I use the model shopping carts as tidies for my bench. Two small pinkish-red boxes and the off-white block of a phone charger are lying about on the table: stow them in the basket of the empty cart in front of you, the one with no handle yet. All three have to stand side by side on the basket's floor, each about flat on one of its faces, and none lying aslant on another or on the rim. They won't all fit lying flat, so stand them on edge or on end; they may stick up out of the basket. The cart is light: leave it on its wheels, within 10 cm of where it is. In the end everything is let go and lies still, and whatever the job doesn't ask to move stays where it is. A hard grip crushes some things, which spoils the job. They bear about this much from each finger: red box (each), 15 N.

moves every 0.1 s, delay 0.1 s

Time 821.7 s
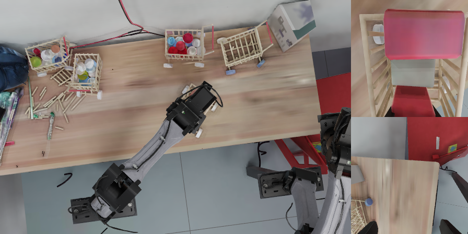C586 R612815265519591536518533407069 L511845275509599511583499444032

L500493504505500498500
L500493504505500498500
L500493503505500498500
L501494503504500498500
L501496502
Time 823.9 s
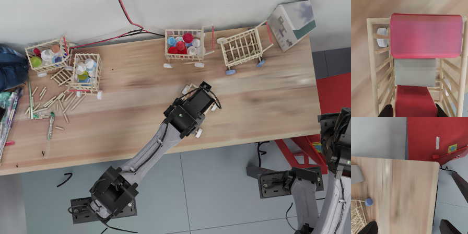C586 R612815265519591536518533407069 L510845276510598516583500444043

hold
hold
L499498499499500500500
L497495497498500501500
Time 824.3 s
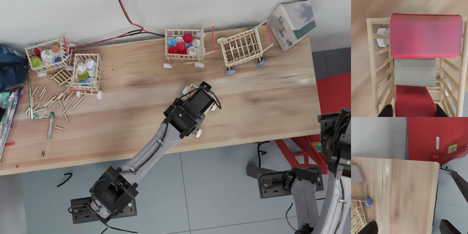C586 R612815265519591536518533407069 L510845276510598516583500444043

L496489496498500501506
L496483495498500501506
L497471496499500501509
L496461495499500500506
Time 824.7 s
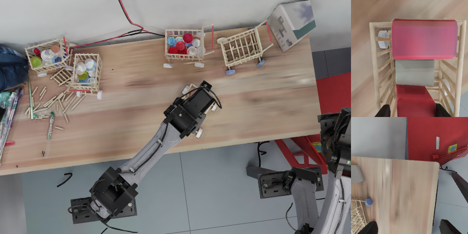C586 R612815265519591536518533407069 L511842277511598516583500444051

L496448493504499497500
L496439490507499495500
L494443484507499494500
L496450483507500494500
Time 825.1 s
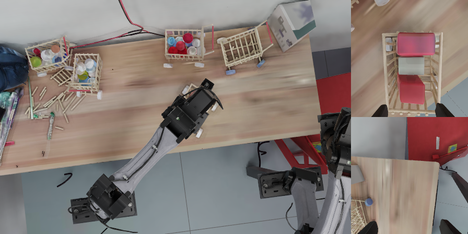C586 R612815265519591536518533407069 L513827277518596524582499443053

L494470486504499497500
L493486491
L493496495
L493498496
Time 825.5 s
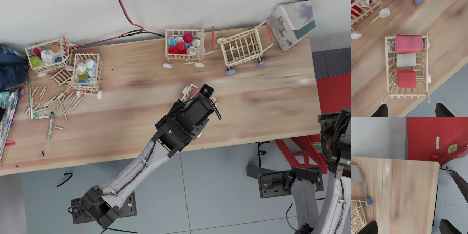C586 R612815265519591536518533407069 L513820274521594528582498443053

L494498495
L494498495
L495497496
L496497497
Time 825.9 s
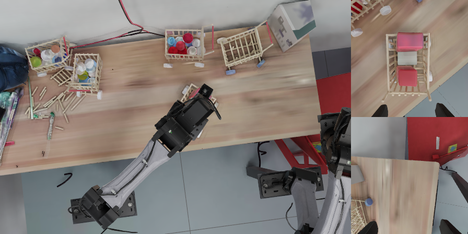C586 R612815265519591536518533407069 L511820273519595526583499444053

L498496499
L499495500
L500496500
L501496501
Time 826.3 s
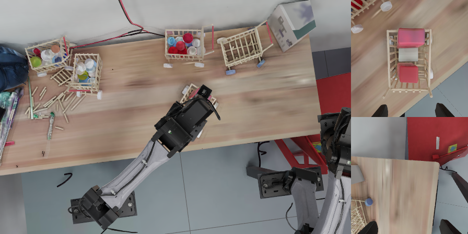C586 R612815265519591536518533407069 L511820273519595526583499444053

L501497501
L501498501
hold
hold
